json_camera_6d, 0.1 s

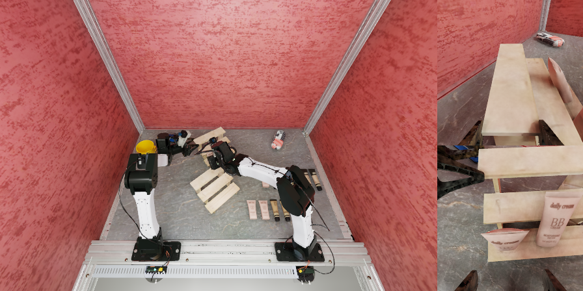R -20 63 935, -36 -7 93, 87 -39 30, 61. L -136 -15 1008, 81 -29 50, 55 66 -52, 51. Camera 894, 1 -63 -78
{"right": {"position": [-0.020, 0.063, 0.935], "rotation": [-0.346, -0.917, -0.201, 0.867, -0.394, 0.304], "gripper": 0.061}, "left": {"position": [-0.136, -0.015, 1.008], "rotation": [0.184, -0.698, -0.692, 0.551, 0.656, -0.516], "gripper": 0.051}}

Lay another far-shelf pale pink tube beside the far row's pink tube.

{"right": {"position": [-0.031, 0.047, 0.925], "rotation": [-0.295, -0.917, -0.269, 0.872, -0.374, 0.316], "gripper": 0.062}, "left": {"position": [-0.136, -0.015, 1.008], "rotation": [0.183, -0.699, -0.692, 0.550, 0.656, -0.517], "gripper": 0.043}}
